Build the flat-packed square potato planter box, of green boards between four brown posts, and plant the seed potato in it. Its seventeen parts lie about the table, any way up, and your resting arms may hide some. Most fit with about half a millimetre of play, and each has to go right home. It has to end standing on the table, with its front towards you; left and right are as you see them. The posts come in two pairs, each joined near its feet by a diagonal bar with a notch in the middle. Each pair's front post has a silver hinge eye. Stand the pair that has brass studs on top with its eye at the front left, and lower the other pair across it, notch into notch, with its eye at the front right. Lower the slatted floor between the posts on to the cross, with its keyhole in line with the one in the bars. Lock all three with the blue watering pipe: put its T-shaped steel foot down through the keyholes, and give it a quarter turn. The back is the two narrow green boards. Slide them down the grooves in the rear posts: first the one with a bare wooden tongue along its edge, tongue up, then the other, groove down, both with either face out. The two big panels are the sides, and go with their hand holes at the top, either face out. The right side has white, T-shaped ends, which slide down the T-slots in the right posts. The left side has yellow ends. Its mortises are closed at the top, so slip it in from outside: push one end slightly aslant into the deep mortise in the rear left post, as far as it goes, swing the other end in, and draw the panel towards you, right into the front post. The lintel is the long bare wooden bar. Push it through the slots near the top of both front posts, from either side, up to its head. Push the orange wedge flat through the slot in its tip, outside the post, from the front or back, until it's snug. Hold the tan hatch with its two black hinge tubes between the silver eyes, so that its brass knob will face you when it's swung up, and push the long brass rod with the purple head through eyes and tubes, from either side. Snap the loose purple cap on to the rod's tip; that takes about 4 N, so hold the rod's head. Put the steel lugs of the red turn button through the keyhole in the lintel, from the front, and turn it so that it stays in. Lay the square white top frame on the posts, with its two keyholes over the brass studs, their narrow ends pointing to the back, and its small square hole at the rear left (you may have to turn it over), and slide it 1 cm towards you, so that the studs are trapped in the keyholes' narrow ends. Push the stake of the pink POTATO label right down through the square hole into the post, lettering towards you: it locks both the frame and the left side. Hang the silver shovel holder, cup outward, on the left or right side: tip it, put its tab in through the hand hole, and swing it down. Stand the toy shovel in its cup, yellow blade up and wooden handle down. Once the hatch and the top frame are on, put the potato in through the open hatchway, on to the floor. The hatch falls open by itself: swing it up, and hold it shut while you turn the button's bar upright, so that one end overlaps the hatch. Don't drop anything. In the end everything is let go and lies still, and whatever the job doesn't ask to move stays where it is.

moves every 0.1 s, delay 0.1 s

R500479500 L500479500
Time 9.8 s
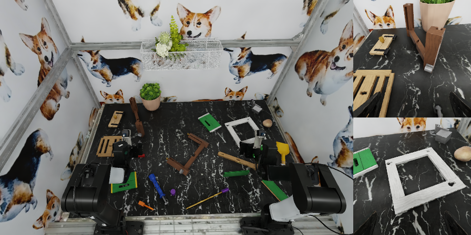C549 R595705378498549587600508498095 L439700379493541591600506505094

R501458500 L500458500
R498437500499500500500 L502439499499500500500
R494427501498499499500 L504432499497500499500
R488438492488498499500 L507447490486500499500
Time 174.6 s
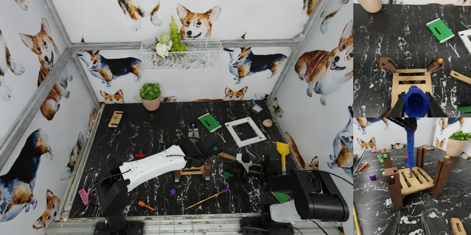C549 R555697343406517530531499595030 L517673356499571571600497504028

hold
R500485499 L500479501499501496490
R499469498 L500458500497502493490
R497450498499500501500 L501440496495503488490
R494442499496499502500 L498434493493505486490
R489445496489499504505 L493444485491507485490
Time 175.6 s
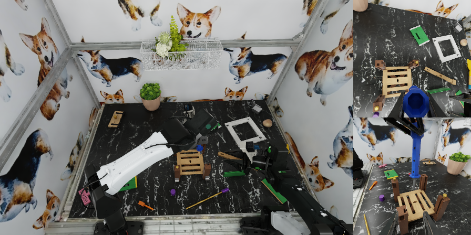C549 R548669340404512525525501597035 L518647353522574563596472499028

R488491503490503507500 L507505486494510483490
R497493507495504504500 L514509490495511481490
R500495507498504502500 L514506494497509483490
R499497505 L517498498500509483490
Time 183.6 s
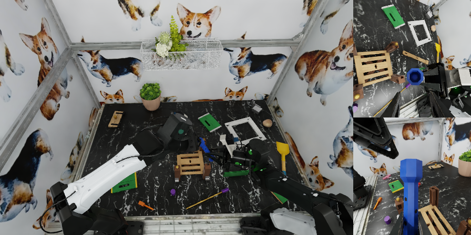C549 R530667344404508525526514596018 L518647344556568548581442487040

hold
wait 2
L490490494505505499500
L479481488508510498500
L478477486509511497500
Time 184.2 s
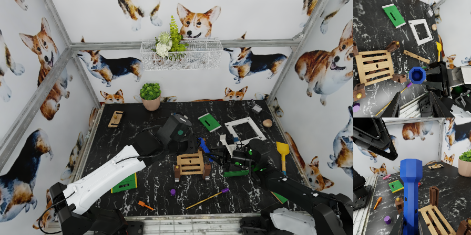C549 R530667344404508525526514596018 L517647342557568547581443484040

R490494495503494503490 L480476488512514496505
R482488491505489505490 L485485490513516498505
R482487491505488505490 L493496494510514499500
R483483492507488506490 L499496498511513498500
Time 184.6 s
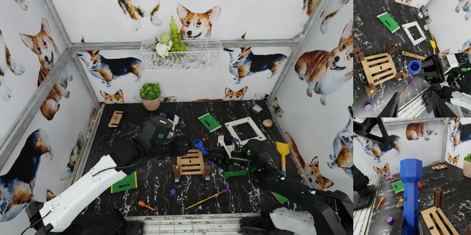C549 R527667342402507520521514597018 L508641338563561548577444469044

R484477494509489507490 L503494500511512497500
R483474495510489508490 L503494502511511497500
R485476496509491507490 L503491502511510496500
R489478497508493506490 L504490503509508496500
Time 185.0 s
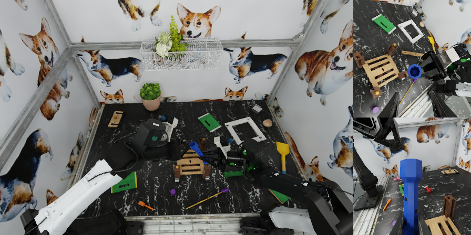C549 R523665339401503510510512599017 L507642336568558546574448457045

R493482499507495505490 L503492502513510495500
R496486501505497504490 L502494501517513495500
R497489503504498503490 L500494499519514495500
R497490503503499502490 L500488498520514495500
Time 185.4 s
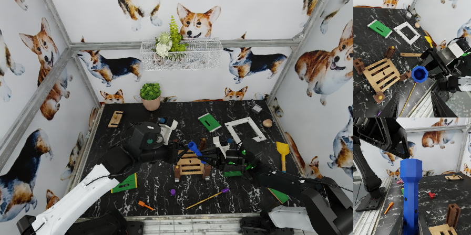C549 R521663338400499506505509599017 L505644336572553545569452446045

R497491503503499502490 L502484499520514494500
R497492504503499502490 L503485500515510495500
R498493503503499502490 L505487501510507496500
R499496502 L506488502506505496500
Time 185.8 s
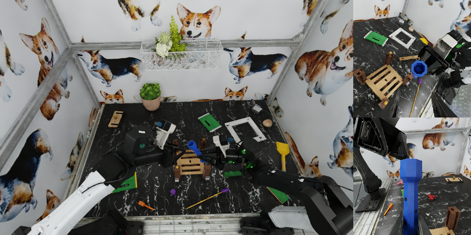C549 R520661338400498505505507600017 L504643335578545544562460433045

R500497500 L505490503504503497500
L505492503503502497500
L504492503502502497500
L503493503502501497500
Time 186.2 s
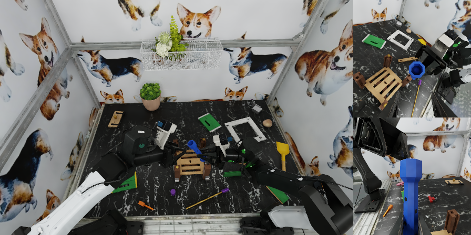C549 R520660338400497504504506600017 L505642334579543543560461430045

L503496503
L502498502
hold
hold
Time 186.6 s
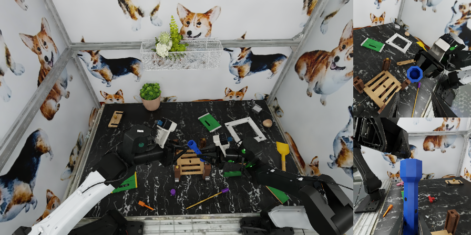C549 R520660338400497504504506600017 L505640335581540544558461429045

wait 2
L509505504
L516509507499499501500
L521511509
L515508506
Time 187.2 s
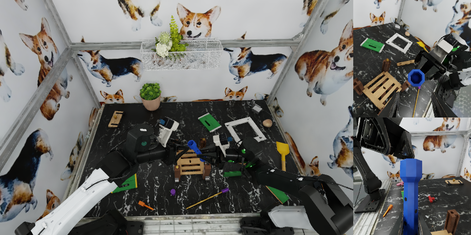C549 R520660338400497504504506600017 L508642337580541543558461429045

L511504506
L509503506
L511505506
L508506504
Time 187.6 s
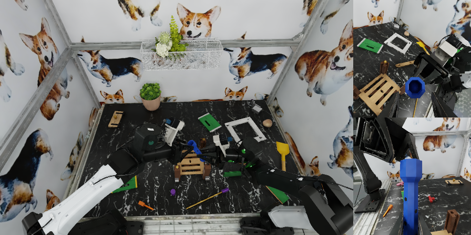C549 R520660338400497504504506600017 L512643339580541543558461428045

L507506503
L507505503
L508506503
L509507504
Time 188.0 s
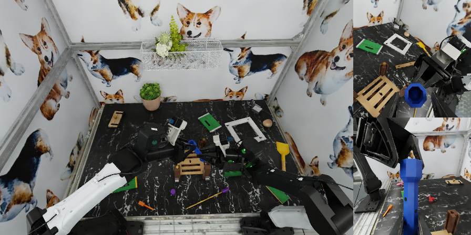C549 R520660338400497504504506600017 L514645340580541543558461428045

L507507503
L505505502
L503503500
L502503499
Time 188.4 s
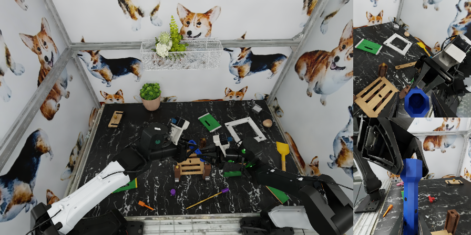C549 R520660338400497504504506600017 L516646341580541543558461429045

L502503499
L502503499
L501503499
L500503500
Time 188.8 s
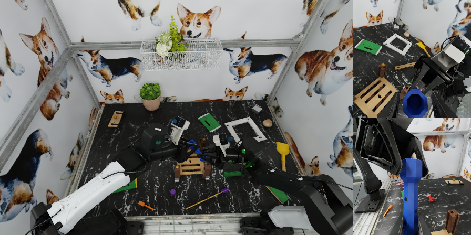C549 R520660338400497504504506600017 L516646341580541544558461429045

L500503500
hold
hold
hold
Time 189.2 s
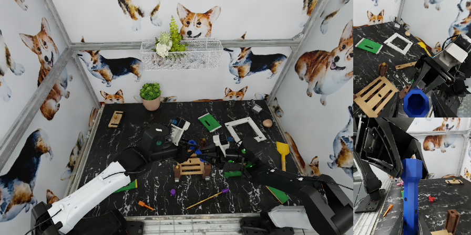C549 R520660338400497504504506600017 L516647341580541544559461430045

L500500500500501501460
L500499500500501501460
L500499500500500500474
L500499500500500501474
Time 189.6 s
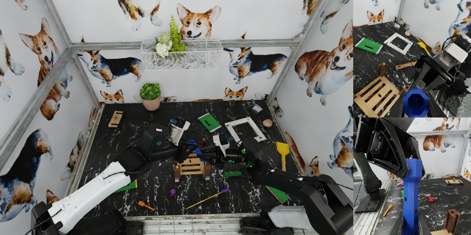C549 R520660339400497504504506600018 L516647341580542544559461430028

L500499500500500501474
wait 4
R500500500500500500514
R500501500500500499514
R509501500500501499512
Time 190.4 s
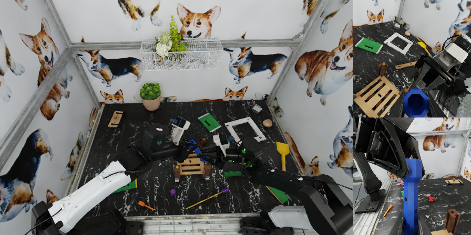C549 R520660339400497504504507600024 L516647341579543544560461430028

R517501500 L499497500
R516501499 L500494501502500498490
R516505497 L500494501502500498490
R515510494497498498500 L500494501502500498490
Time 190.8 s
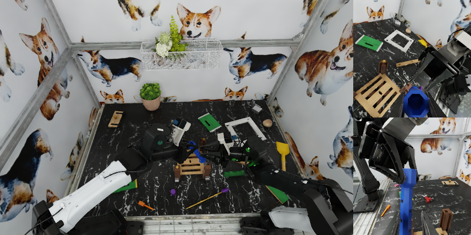C549 R524658340400496506506504600030 L516648341579544543560461430028

R516512494497498498500 L500494501502500498490
R515511495497499499500 L500494501502500498490
R512511493497498499500 L500494501
R511509493497498499500 L500495501
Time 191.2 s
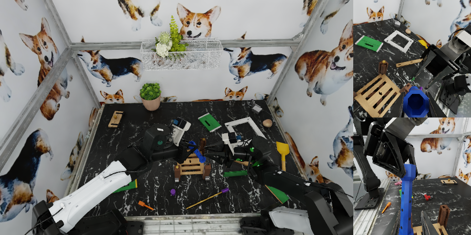C549 R528659340400497506506504600030 L516648341579544543560461430028

R511506494 L500496500
R511505494 L500498500
R508507494
R505508494
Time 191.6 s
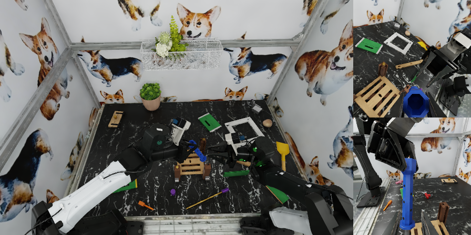C549 R531659340400497505505504600030 L516646341579542544559462429028

R503507495
R503507496
R503506496
R503507497
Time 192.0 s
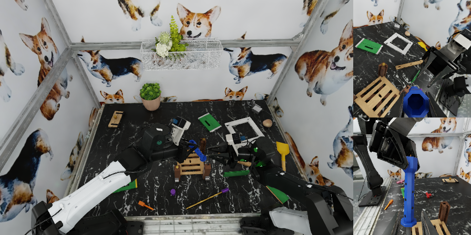C549 R531659339400497504504505600030 L516646341580542544559462429028

R502505497
R501502498
hold
hold
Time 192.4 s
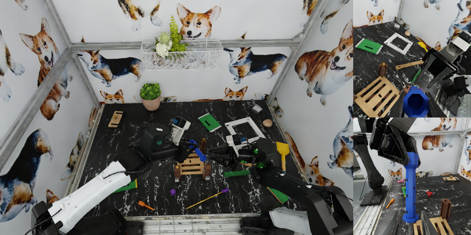C549 R532660338400497504504506600030 L516646341580542544559462429028

hold
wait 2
R508514502500503498500 L500502503499495503490
R515527504501506496500 L499503507498490506490
R520535505501507494500 L499503510497486508490
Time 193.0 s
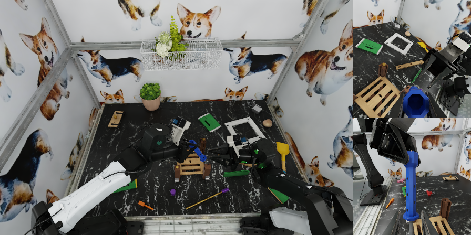C549 R533662338400498506506507600030 L516646341579542545561463430028

R521538504502507493500 L498504513496483509490
R521539504502506493500 L496507516495481510490
R520540503502506493500 L494510516494480511490
R520542503502505492500 L494510516494479511490
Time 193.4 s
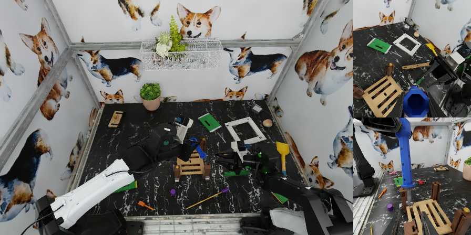C549 R541673340401504516516505599030 L518645343570547554571467438028

R521544503501505492500 L493510515494479511490
R521544503501505492500 L492510514494479511490
R521545501500505492500 L491511514494479512490
R520545500501505493500 L490511514494479512490
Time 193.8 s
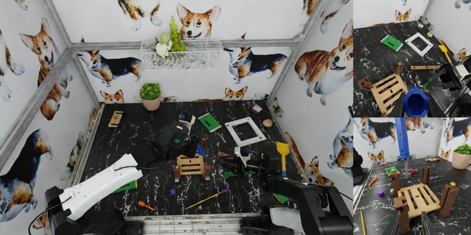C549 R549685343404511525526502597030 L518646347556555562583471452028

R520543500501505493500 L490512513495479512490
R512531498501502495500 L489513514495477514490
R505515498503499497500 L488513515494474516490
R499506496502497499500 L488513516494472517490
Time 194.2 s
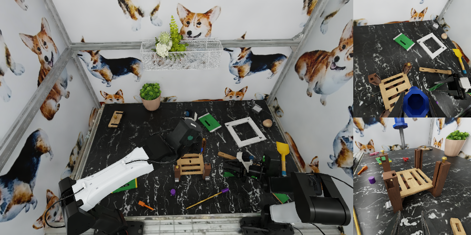C549 R555696344407517532533500594030 L519647351539561569592477468028

R498505496 L484514515494471518490
R498504496 L481519512494472518490
R498504496 L479522510494473519490
R499503497 L478528505495480516490
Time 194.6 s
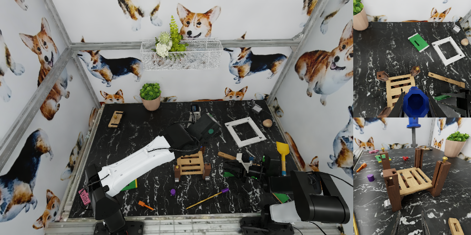C549 R555696344407517532532498595030 L521648357516568572599486491028

R499502497 L479533501497486513490
L480536497498491510490
L485537497499494508490
L490531499501496504490
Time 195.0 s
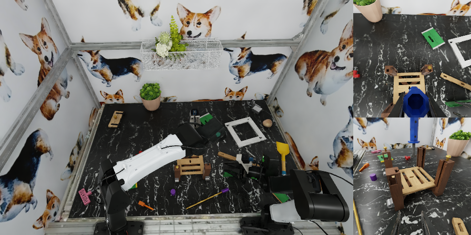C549 R555697342406517530531499595030 L518658358501572569600496502028

L493522500503497502490
L494514501503497501490
R500499502 L495509501504497500490
R500499502 L494508501503497501490
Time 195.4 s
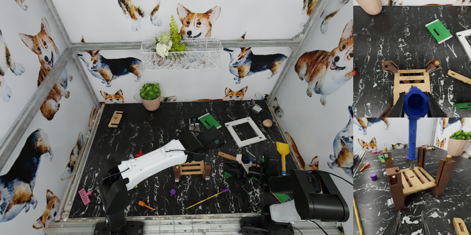C549 R554697342406517530530500595030 L518668357500573569600498503028

R500499502 L492508500503497502490
R500499502 L492506500502497502490
R500498502 L491506499502497502490
R500499502 L491506499502497503490
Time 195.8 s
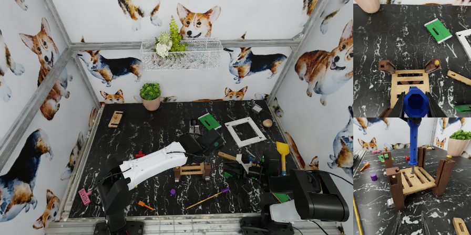C549 R555697342406517530530500595030 L518671358501572569600496503028

L490507499502497503490
L491505499502497503490
L490502499502497503490
L490499499502497503490
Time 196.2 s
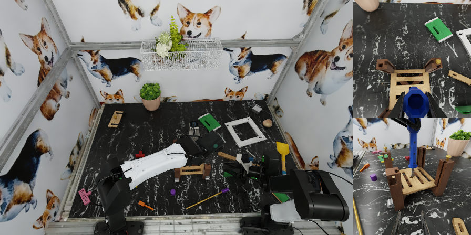C549 R555697343406517530530500595030 L518673358501572569600496503028

L490498498502497503490
L489499498501497504490
L489499498501497504490
L490500498501497504490
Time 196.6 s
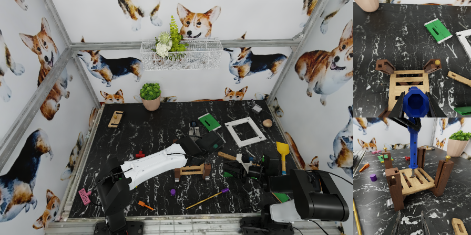C549 R555697343406517530530500595030 L518673358501571570600496503028

L491501498500498504490
L494501498500499503490
L496502499
L498501499
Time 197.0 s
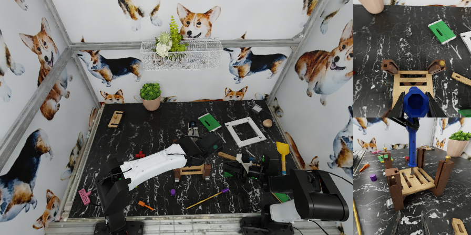C549 R555697343406517530530499595030 L516673358497571571600498505028

hold
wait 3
L502502500
L503505499
L502505500
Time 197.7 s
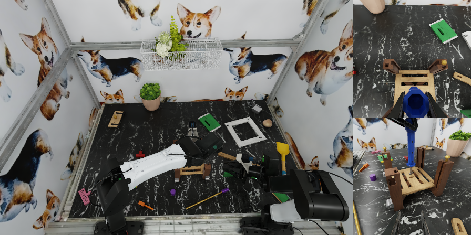C549 R555697343406517530531499595030 L516673357497571571600499506028

L502504500
L503501502
L504500502
L504500502
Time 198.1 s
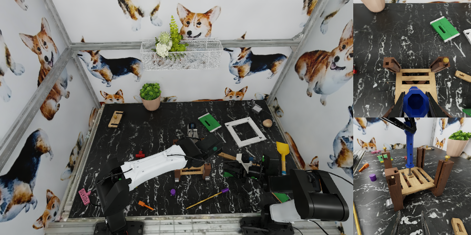C549 R555697343406517530531499595030 L515675357496571570600501505028

L503500502
L503500502
L502500501
hold
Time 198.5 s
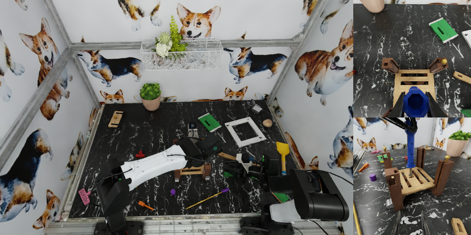C549 R555697343406517530531499595030 L516674357497571571600499505028

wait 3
L500504501
L500506501
L500509501
L500510501
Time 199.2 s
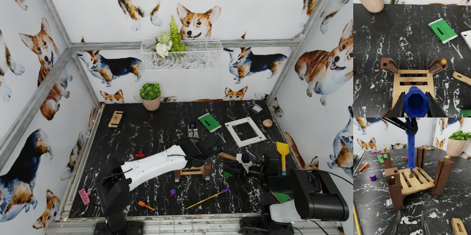C549 R555697343406517530531499595030 L516675357497571571600498505028

L500507501
L500504501
L500503501
L500503501
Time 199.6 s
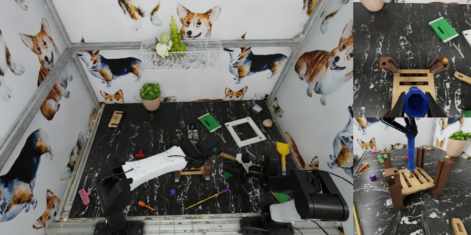C549 R555697343406517530531499595030 L516676357497570571600498505028

L500503501
L500503500
L500502500
L500502500
L500502500
L500502500
L500502500
L500502500
L500502500
hold
L500510500
L501515500
L501519500
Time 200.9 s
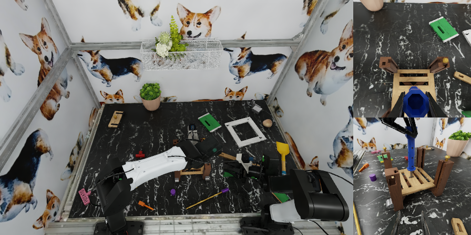C549 R555697343406517530531499595030 L516678357497570571600498505028

L501513500
L501512500
L501510500
L501511500
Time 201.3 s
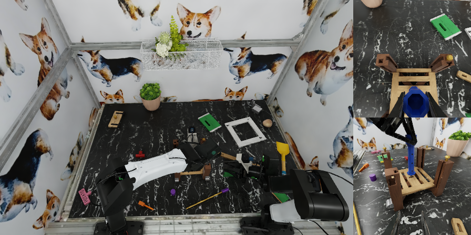C549 R555697343406517530531499595030 L516681357497570571600498506028

L501512500
L501512501
L501512501
L501509500
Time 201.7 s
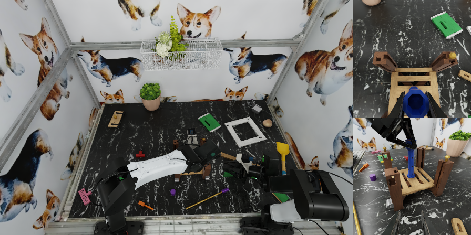C549 R555697343406517530531499595030 L516684357497570571600498506028

L501506500
L501505500
L501505500
L501505500
L501505500
L501504500
L501504500
L501504500
L501504500
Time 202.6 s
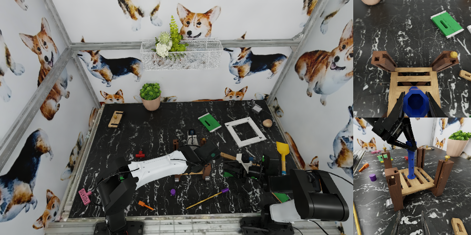C549 R555697343406517530531499595030 L516685357497570571600498505028

L501504500
L501504499
L501504499
L501504499
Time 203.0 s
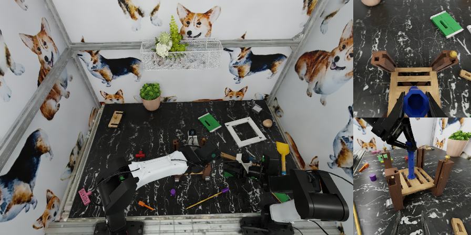C549 R555697343406517530531499595030 L516685357497570572600499505028

L501503500499508500490
L500501501499516500490
L500501501499523499490
L501501502498526499490
L502501502498528500490
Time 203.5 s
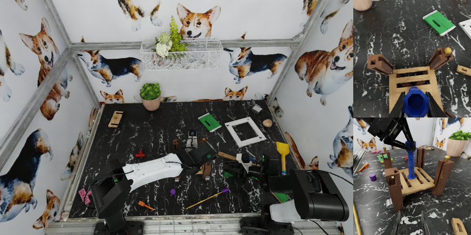C549 R555697343406517530531499595030 L516685357507569572600498491028

L503501501499530501490
L503501501499531501490
L504501500499531501490
L504501499500531501490
